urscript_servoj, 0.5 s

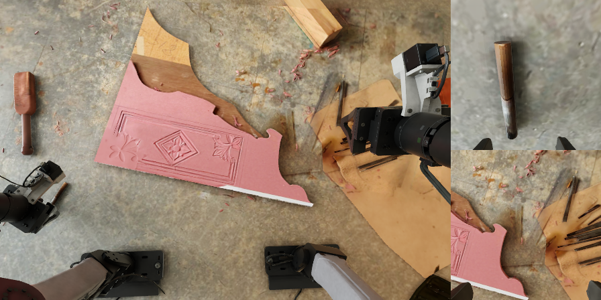R joints -12 76 98 -83 -6 -12, 278 -267 310, 48 2 -88, 3 -100 0, 92. L joints 51 90 52 -55 0 81, 143 416 37, -4 -5 -100, -50 -87 6, 52. Camera 145 14 702, 21 -7 -97, -2 -100 6
servoj([-0.2151, 1.3336, 1.7156, -1.4569, -0.1117, -0.2170]) # right
rq_move(0) # right
servoj([0.8933, 1.5748, 0.9112, -0.9613, 0.0086, 1.4183]) # left
rq_move(111) # left

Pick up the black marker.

servoj([0.9009, 1.6128, 0.8670, -0.8233, 0.0071, 1.4044]) # left
rq_move(114) # left
